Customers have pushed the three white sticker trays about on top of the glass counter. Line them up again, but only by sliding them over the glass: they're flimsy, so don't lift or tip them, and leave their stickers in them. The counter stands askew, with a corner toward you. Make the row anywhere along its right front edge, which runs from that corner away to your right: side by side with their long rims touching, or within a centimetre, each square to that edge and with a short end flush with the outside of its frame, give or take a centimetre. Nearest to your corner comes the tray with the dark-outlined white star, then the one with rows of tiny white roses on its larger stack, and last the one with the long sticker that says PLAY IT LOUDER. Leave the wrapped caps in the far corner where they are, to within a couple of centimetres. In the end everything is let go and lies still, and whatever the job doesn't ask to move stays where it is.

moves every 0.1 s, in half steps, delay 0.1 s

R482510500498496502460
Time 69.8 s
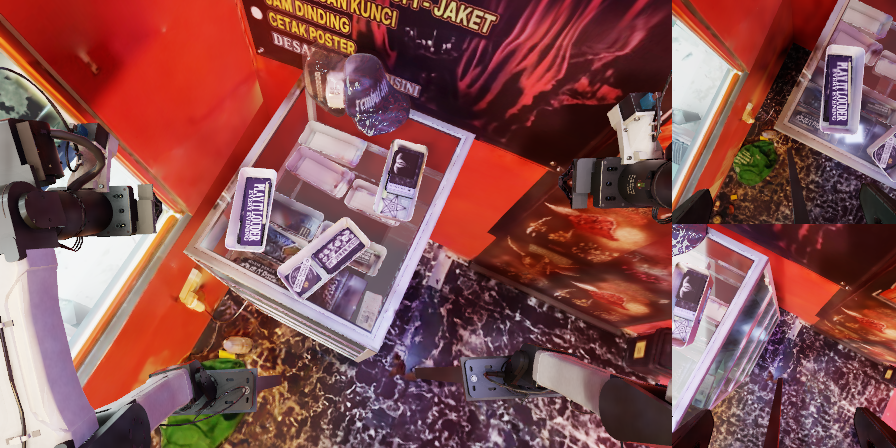C570 R597640317500588547600500502092 L419641309500591542600498503092

R466522502498492502460
R441534504496488504471
R427534502496486504489
R426530498497486506495
R426528498497488506500
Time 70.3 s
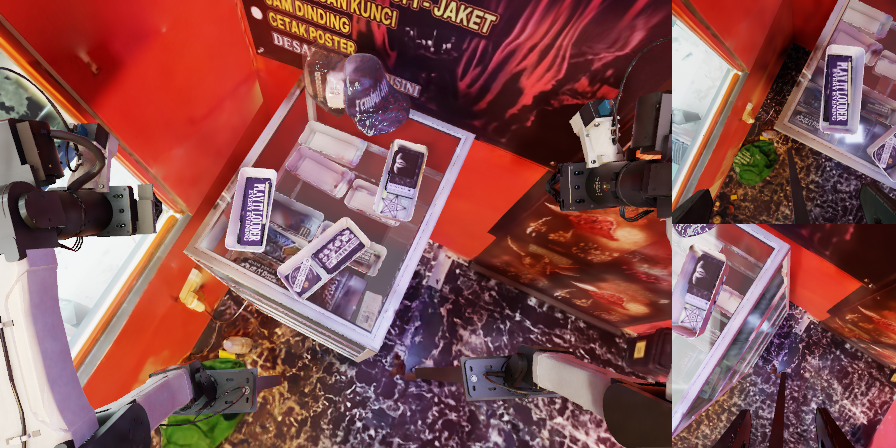C570 R585647318493591542599502512043 L419641309500591542600498503092

R424528498497488506500
R422530499497488506500
R448520498498494504500
R448520500496494504500
R439526505496492504500
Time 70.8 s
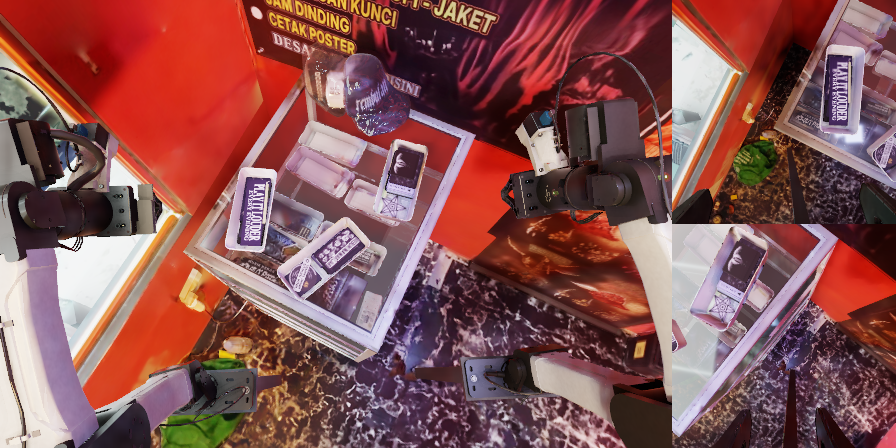C570 R572653318487591539598505522043 L419641309500591542600498503092

R423538506494488503500
R445532502492492503500
R445532502492492503500
R437532505494490503500
R421540503492486503500
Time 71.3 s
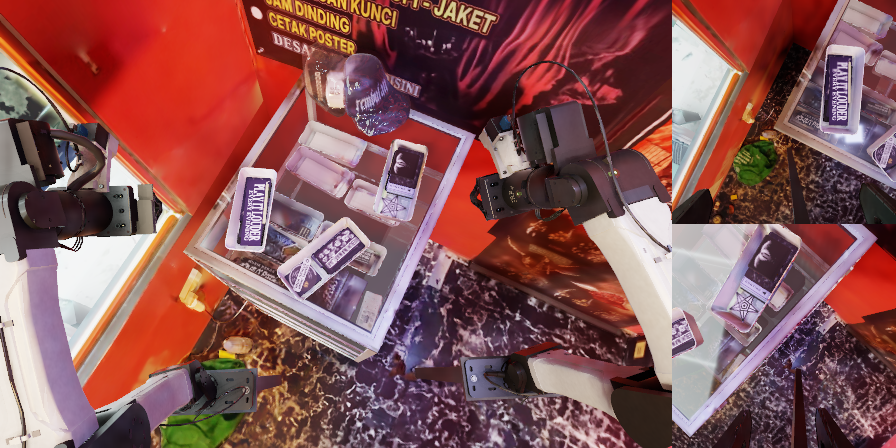C570 R561658319482592534595508529043 L419641309500591542600498503092

R444532500492492503500
R444530500492492503500
R435532503494490503500
R419540503492484503500
R442530500492490503500
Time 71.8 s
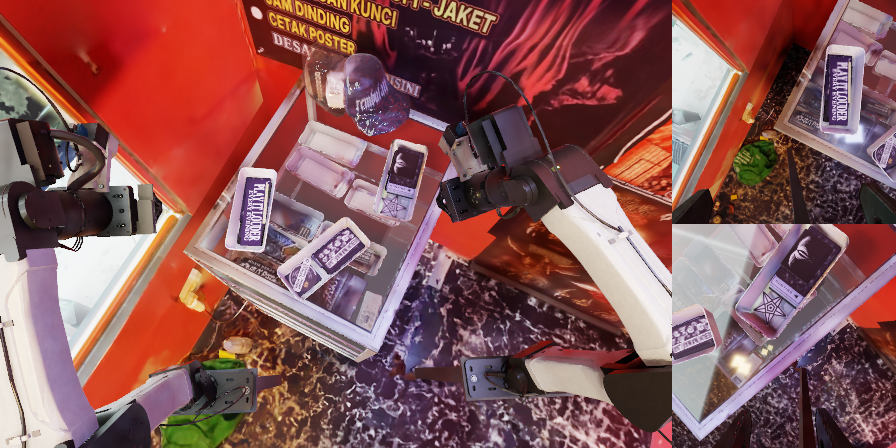C570 R546666320478594528592510539043 L419641309500591542600498503092

R442530500491490505500
R431528502493488505500
R415538501491484507500
R436526501493488505500
R435520503495488508500
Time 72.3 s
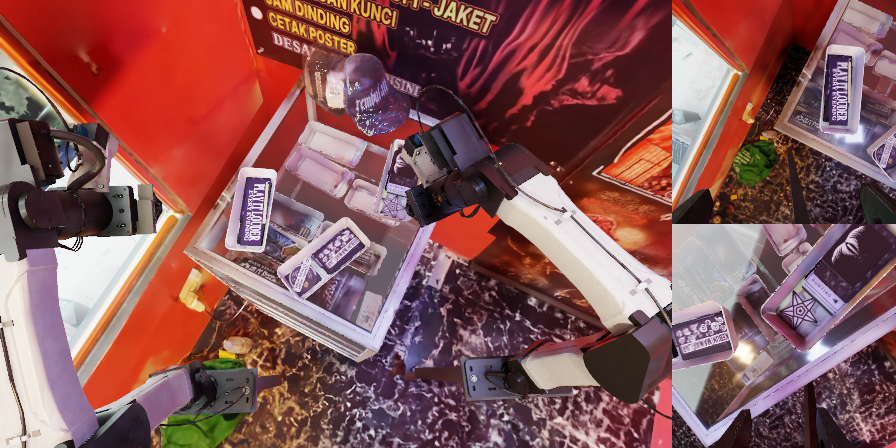C570 R535675320477595519588512545043 L419641309500591542600498503092

R427520506497486510500
R413528506495482509500
R433516505495486508500
R435518505497488508500
R435518507499486510500
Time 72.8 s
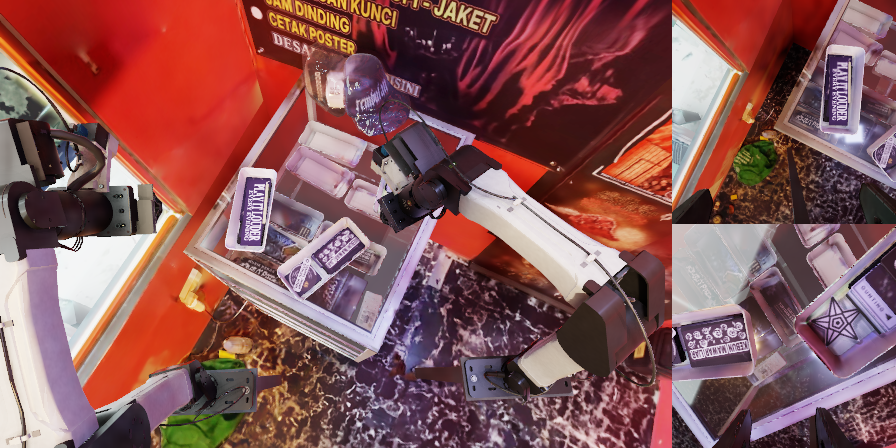C570 R525683320475596513584515552043 L419641309500591542600498503092

R433524505497486510500
R441524502495486508500
R451510503497488508500
R457504503501490508500
R461502504501490508500
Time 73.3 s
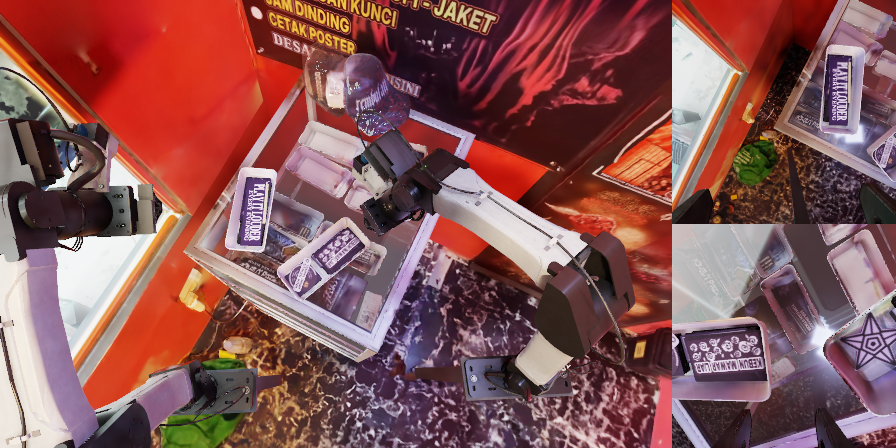C570 R518690319474596508581518555043 L419641309500591542600498503092

R466506502501490508500
R470508501499490506500
R472508501499488506500
R474510497499488506500
R472510499499488506500
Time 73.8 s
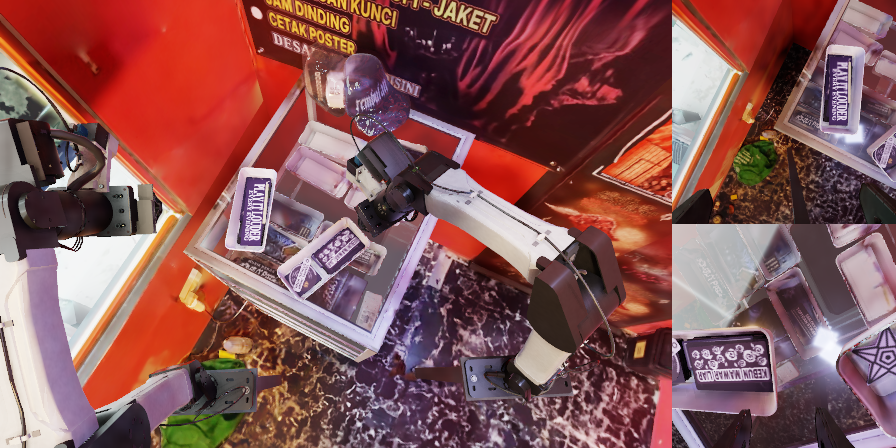C570 R516693320472596507580519557043 L419641309500591542600498503092

R474508495500490504500
R478506496500490504500
R480500496500492504500
R482498498500492504500
R484498498500494504500
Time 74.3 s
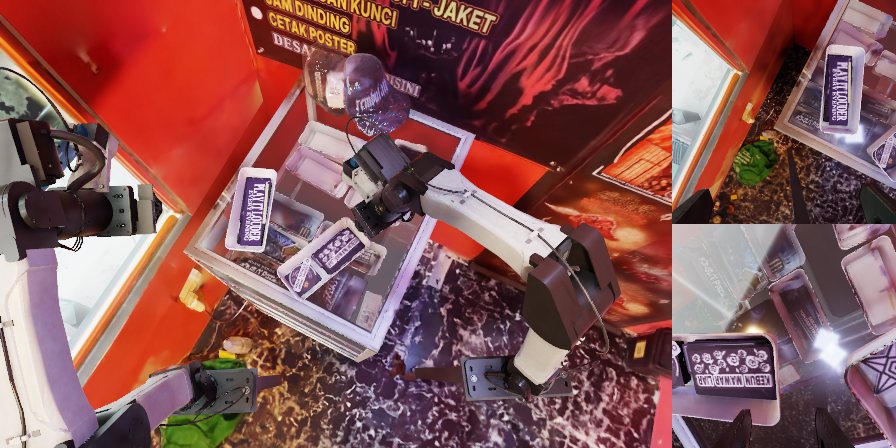C570 R515694320472596506579520559043 L419641309500591542600498503092

R484498498500494504500
R484496498502494504500
R488494501
R492492503
R495494506
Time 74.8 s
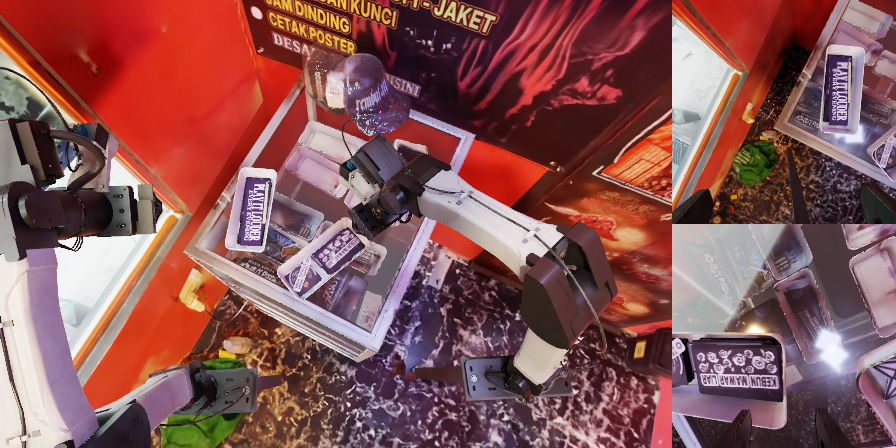C570 R513694319470595505577521561043 L419641309500591542600498503092

R498496504
hold
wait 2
R500516498
R498532498
R503536492
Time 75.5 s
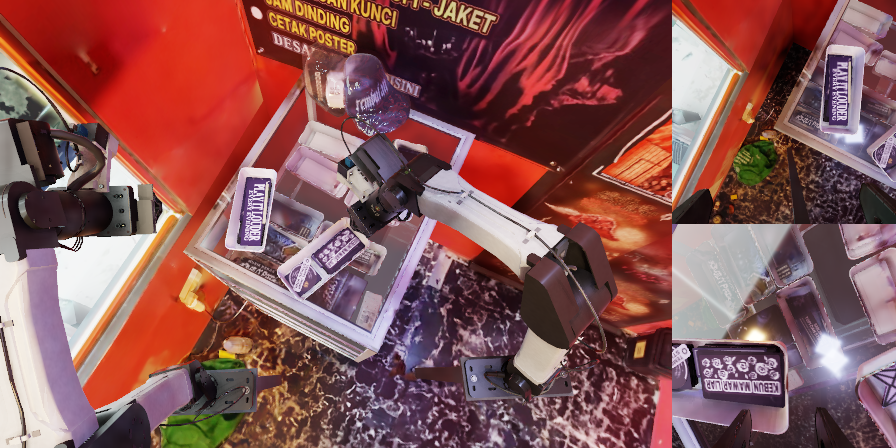C570 R511693321467594509576521562043 L419641309500591542600498503092

R510548479493502493500
R513550477491502493500
R512548479493502493500
R512546481493502493500
R512540479493504493500
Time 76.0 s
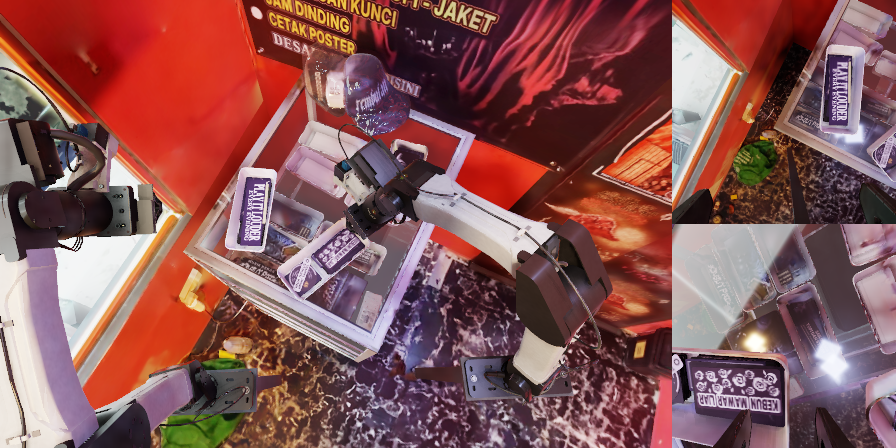C570 R510698321467594508575521563043 L419641309500591542600498503092

R512538479493504493500
R514538481493504493500
R514542481493504493500
R516538482493504493500
R516532482491504493500
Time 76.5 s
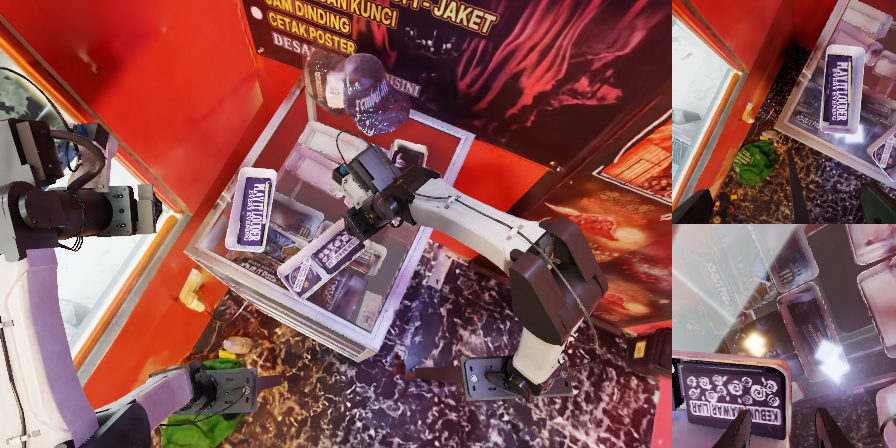C570 R509702320467594508575521563043 L419641309500591542600498503092

R516524484493504493500
R516522484493504493500
R516520484493504493500
R516520486493504493500
R514518485494504495500
R511514489494504495500
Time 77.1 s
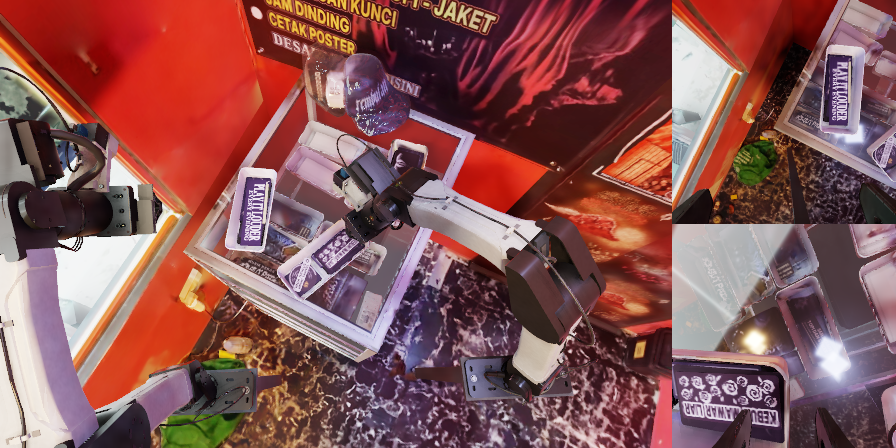C570 R510704319468595506576521562043 L419641309500591542600498503092

R507508495
hold
hold
hold
R502500500502500500460
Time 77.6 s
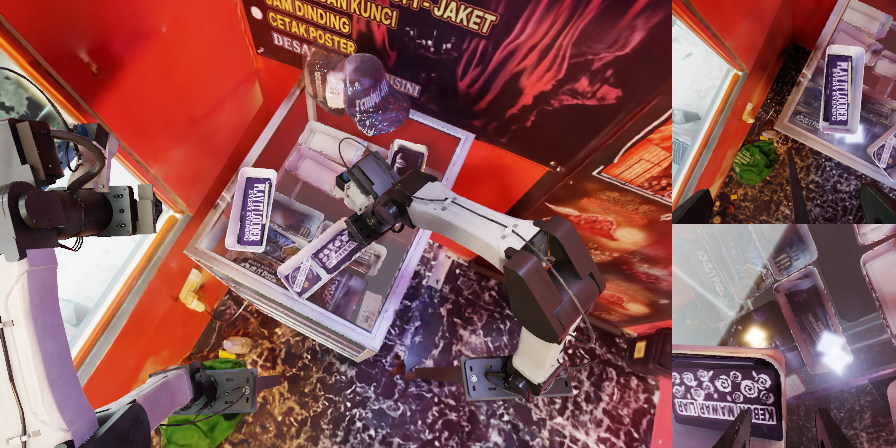C570 R511705318469595505577521561043 L419641309500591542600498503092

R500498502502500500460
R500498500502500500482
R500498502
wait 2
R508498501502504500500
R514498498502510500500
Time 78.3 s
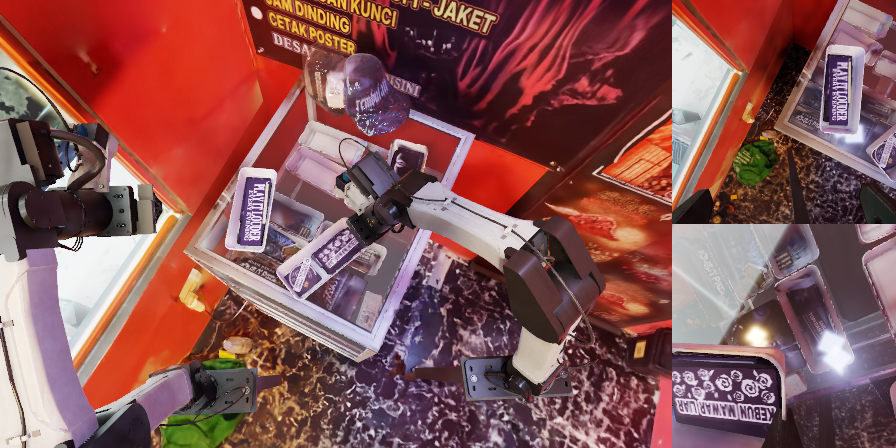C570 R511705318469595505577522560002 L419641309500591542600498503092

R531498493502522498500
R544500489500530498500
R554500482498540496500
R559500480498544496500
R561500479498548496500
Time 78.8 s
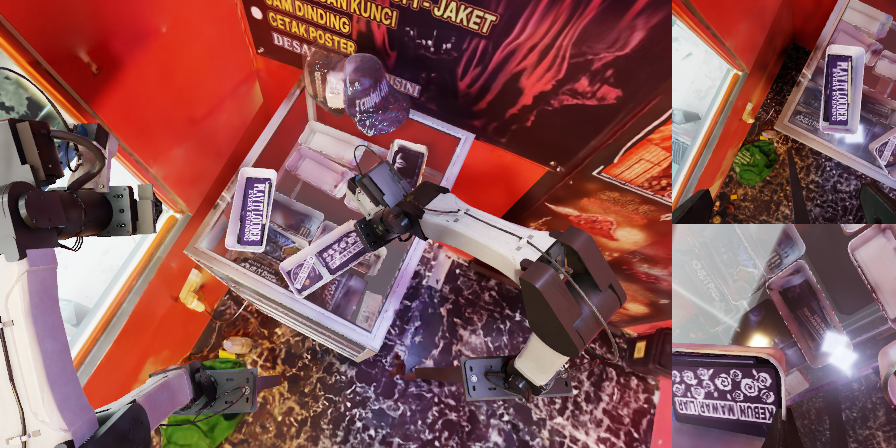C570 R516705314469595511585522547002 L419641309500591542600498503092

R559500478498550498500
R555500476498552498500
R553500476498552498500
R549500475498552498500
R545500475500552498500
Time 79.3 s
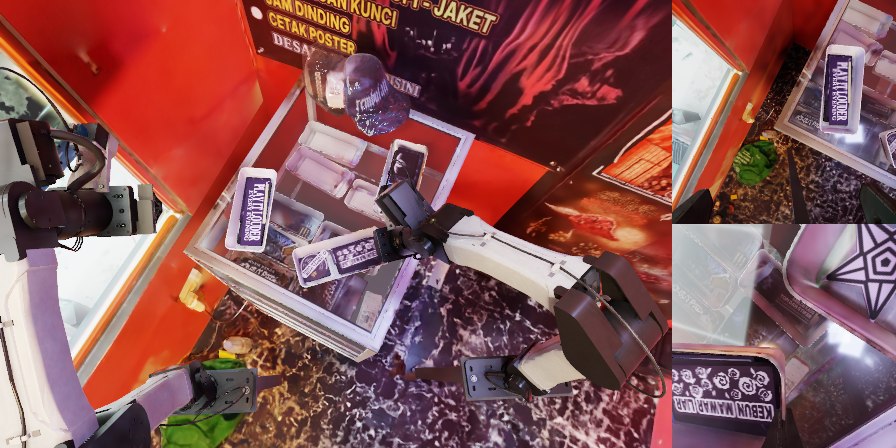C570 R525705309474595518595522520002 L419641309500591542600498503092

R543500475500552498500
R543500475500552498500
R541500474500552498500
R539500474500552498500
R537500476500552496500
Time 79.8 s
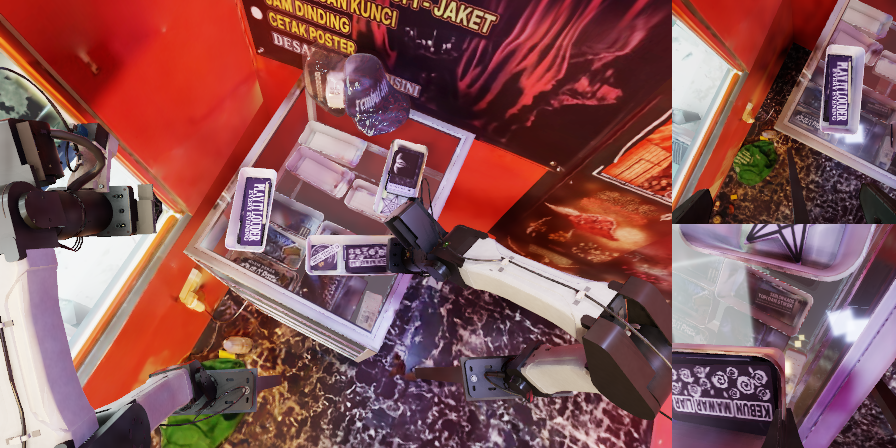C570 R531705304481595525597522492002 L419641309500591542600498503092

R535500478500548498500
R528500483500540498500
R528500485500534498500
R524500485500530498500
R524500483498530498500
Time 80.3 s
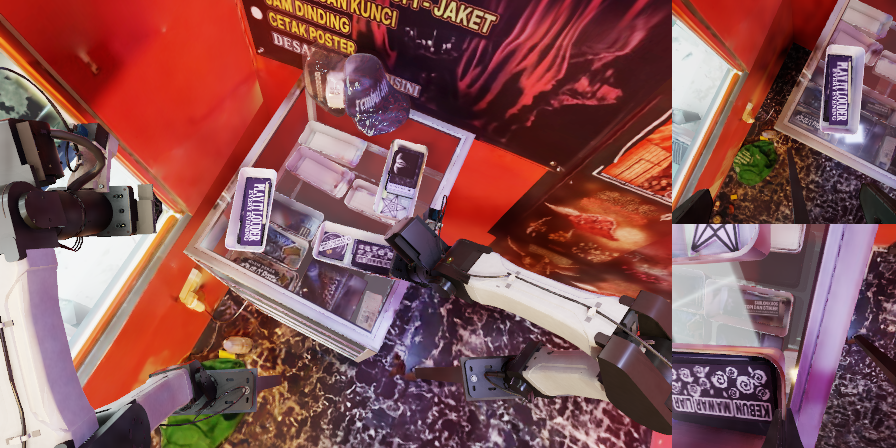C570 R534705301487595529593522470002 L419641309500591542600498503092

R522500484498526498500
R520500484500524498500
R520500484500524498500
R517500488500518498500
R515500492498512498500
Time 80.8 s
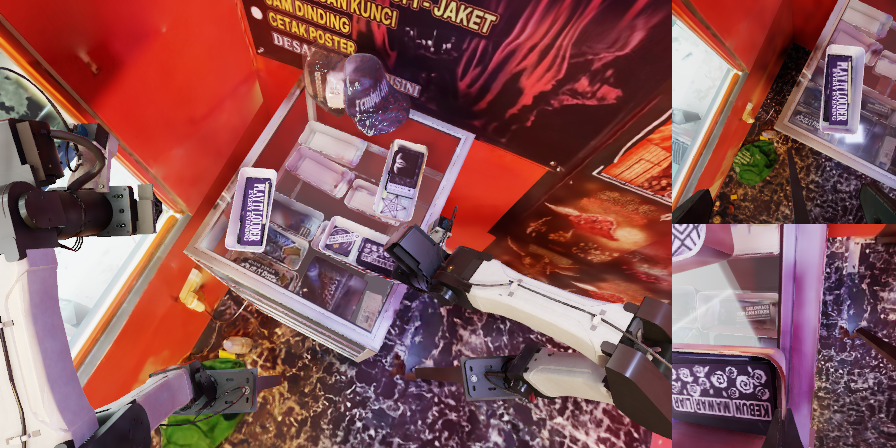C570 R536705299491595531587522457002 L419641309500591542600498503092

R513500495498506498500
R513500495
R511500495
R511500495
R510500497
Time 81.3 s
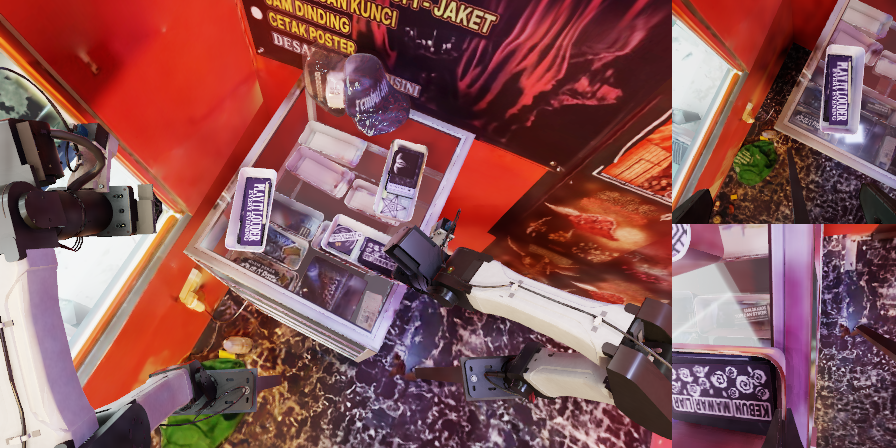C570 R536705299492595530587522455002 L419641309500591542600498503092

R508500499
R506500499
hold
hold
hold
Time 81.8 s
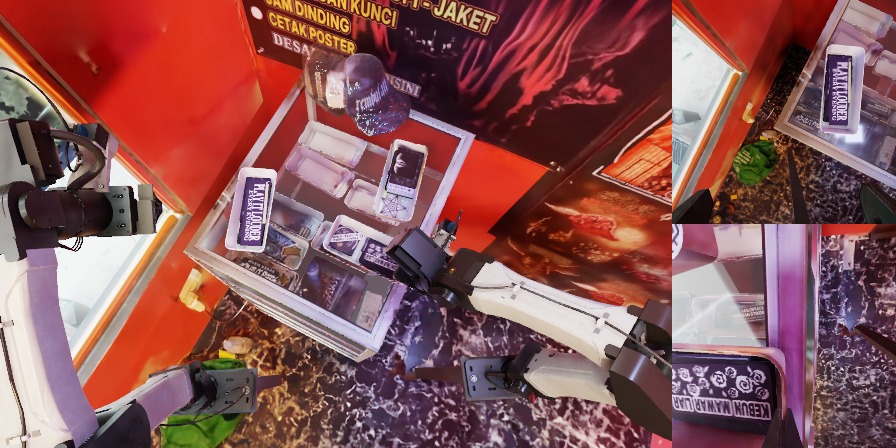C570 R537705298492595530586522454002 L419641308500591542600498503092

hold
R502500500500502498540
R500500500500500498540
R493498505502500502525
R491496507
R491496507
R491496505
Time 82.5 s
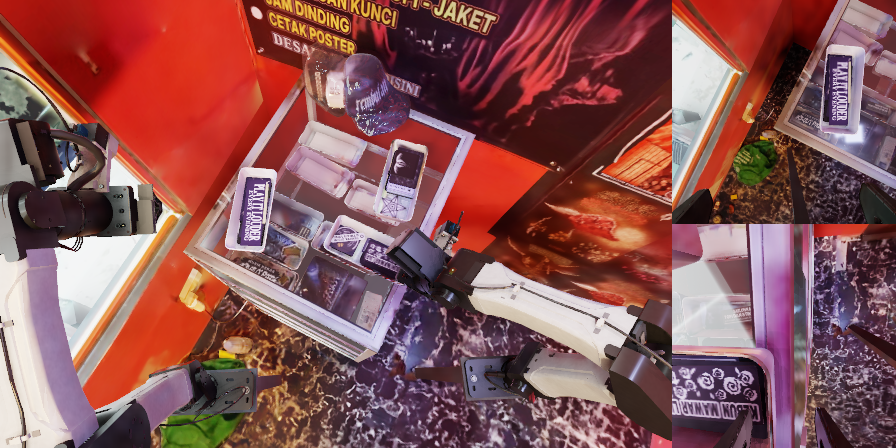C570 R539705298495595529587519454042 L419641308500591542600498503092

R492498503
R496476504
R498456504
R495426508502494502500
R486398519505488507500
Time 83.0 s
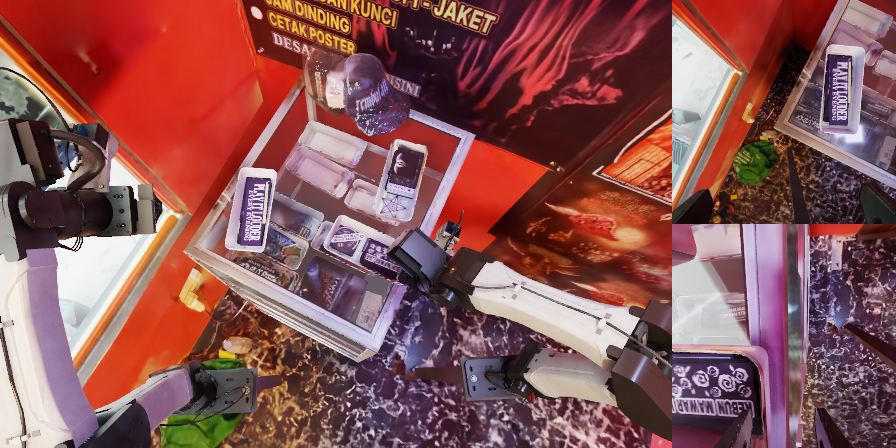C570 R540703297497596527587515454042 L419641308500591542600498503092

R481408524506472505500
R479430526502460500500
R479450522498450496500
R479458524497444494500
R477468526497442492500
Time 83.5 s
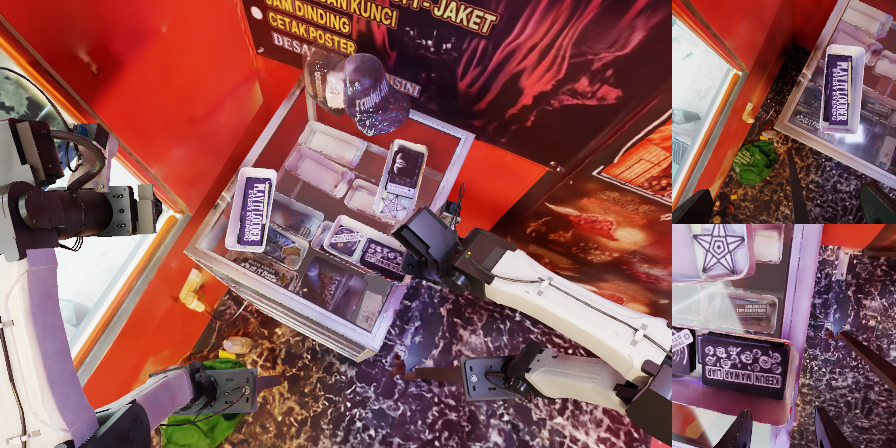C570 R538690300494596528595515472042 L419641308500591542600498503092

R477472526497440490500
R477474528497440490500
R475476529497440490500
R475478529499440490500
R474480531501440492500
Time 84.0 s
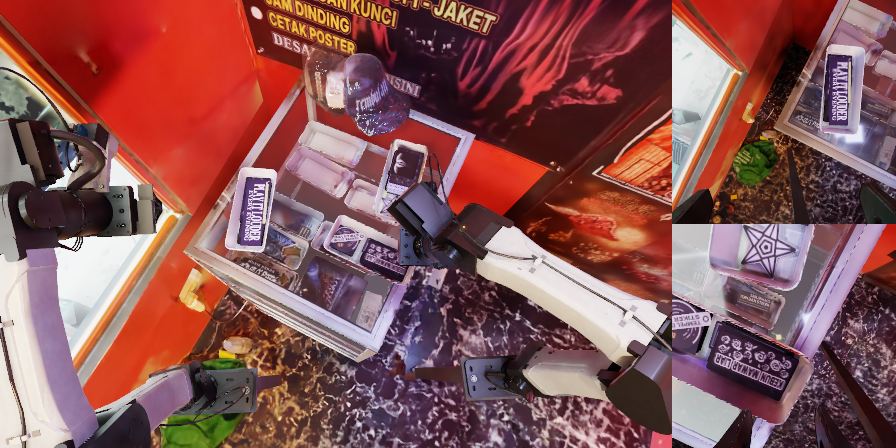C570 R535687305494597523600505505042 L419641308500591542600498503092

R476482532501440492500
R476484532501440490500
R476488532501440490500
R474490533503440490500
R476492534503440492500
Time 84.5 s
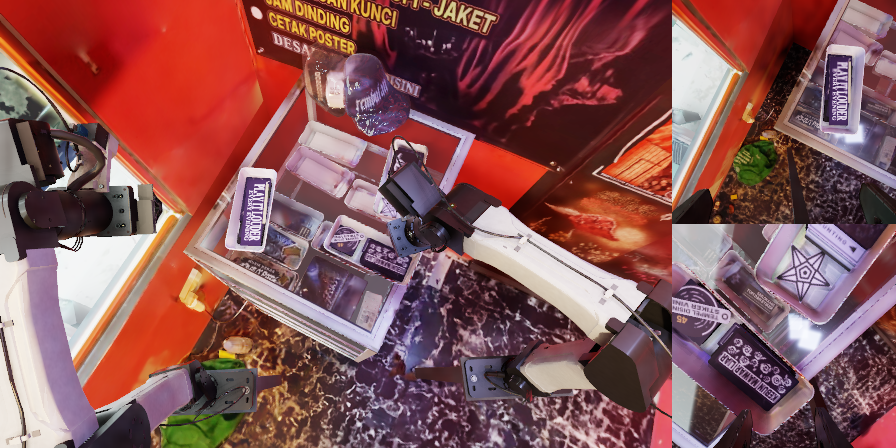C570 R533685311493597523593498538042 L419641308500591542600498503092

R476494534505440492500
R478498534505440492500
R476500534507440493500
R474502535509442495500
R474504535509442495500
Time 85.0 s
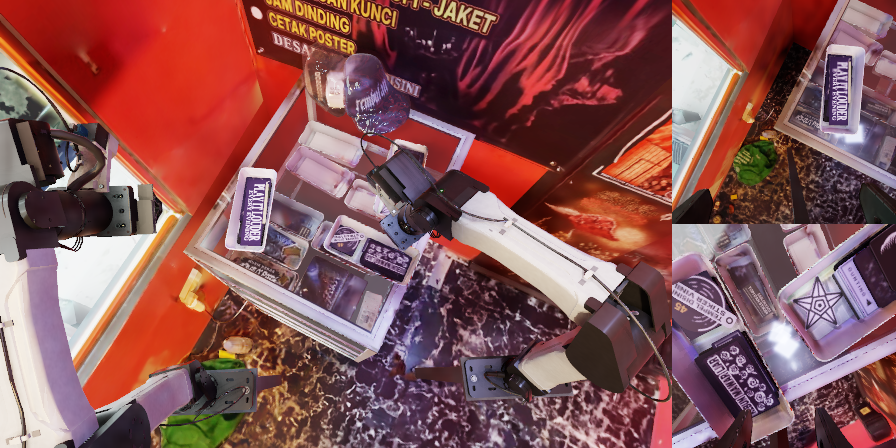C570 R531687315493597523577490564042 L419641308500591542600498503092

R476508534508442497500
R478512532508442497500
R484508520504456498500
R489512513502460498500
R489514509502464498500
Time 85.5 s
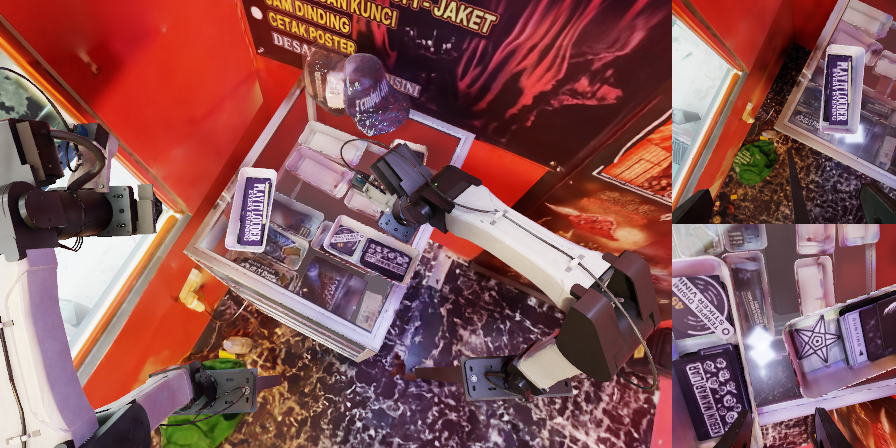C570 R529689321489596527552482583042 L419641308500591542600498503092

R491518509502464498500
R496524502498470498500
R498530498496470498500
R498532496496470498500
R499530494498472498500
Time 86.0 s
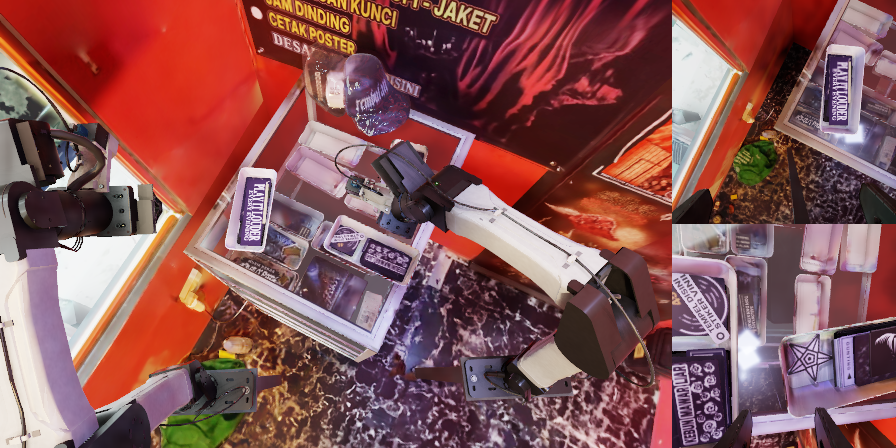C570 R528690324485594530539478590042 L419641308500591542600498503092

R499526492496480498500
R499520490494486499500
R499514494494492501500
R499514492494494501500
R499514494494494501500
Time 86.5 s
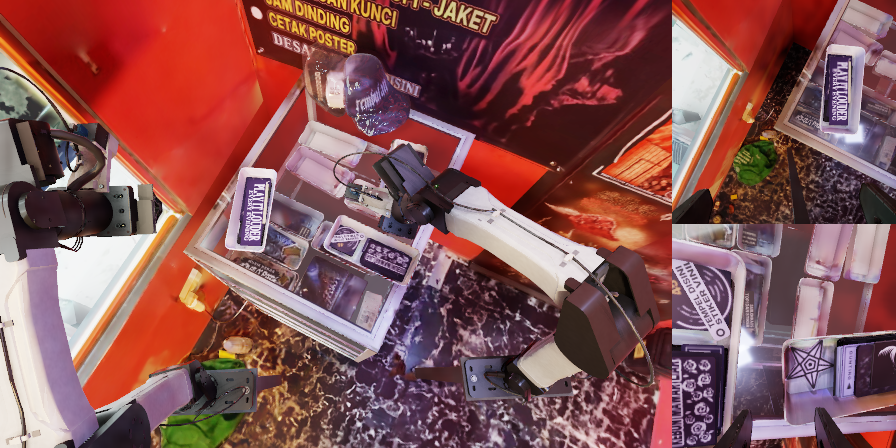C570 R529692324484594530530476592042 L419641308500591542600498503092

R499514494494496501500
R499512494494496501500
R499508494
R498504498
hold
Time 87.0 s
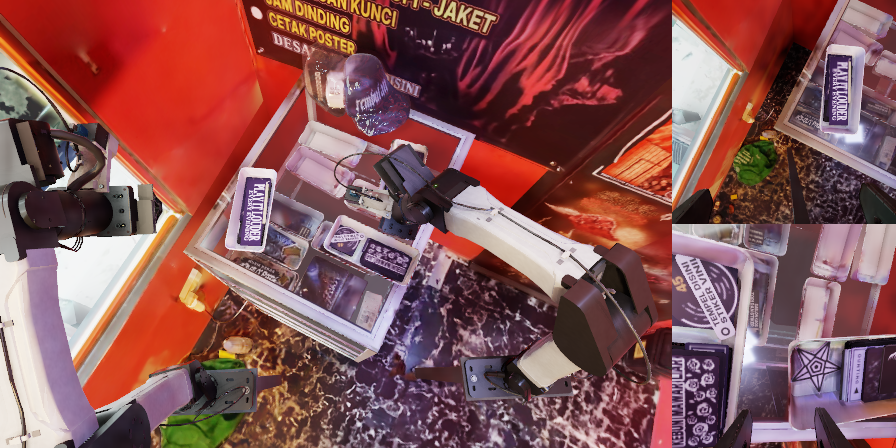C570 R528694323483595527528479593042 L419641308500591542600498503092

hold
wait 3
R506504505
R509512507500504500500
R511526511
R509538509
